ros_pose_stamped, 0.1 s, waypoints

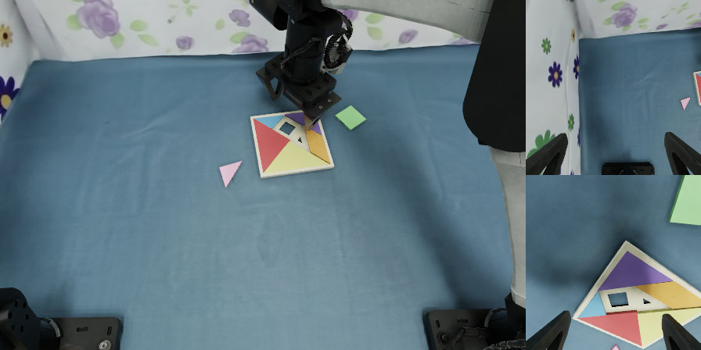R 372 -44 46, 1 1 -100, -76 -66 -1, 86. L 277 351 316, 46 -1 -89, -2 -100 0, 94. Camera -5 31 497, 47 -3 -88, -2 -100 3
right_pose: {position: {x: 0.3718, y: -0.0444, z: 0.0462}, orientation: {x: -0.910, y: 0.415, z: -0.001, w: 0.005}}
right_gripper: {position: 0.0860}
left_pose: {position: {x: 0.2773, y: 0.3513, z: 0.3157}, orientation: {x: 0.972, y: -0.011, z: 0.235, w: 0.001}}
left_gripper: {position: 0.0940}

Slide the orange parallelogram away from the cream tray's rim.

right_pose: {position: {x: 0.3727, y: -0.0470, z: 0.0362}, orientation: {x: -0.909, y: 0.416, z: -0.001, w: -0.001}}
right_gripper: {position: 0.0863}
left_pose: {position: {x: 0.2772, y: 0.3512, z: 0.3158}, orientation: {x: 0.972, y: -0.011, z: 0.236, w: 0.001}}
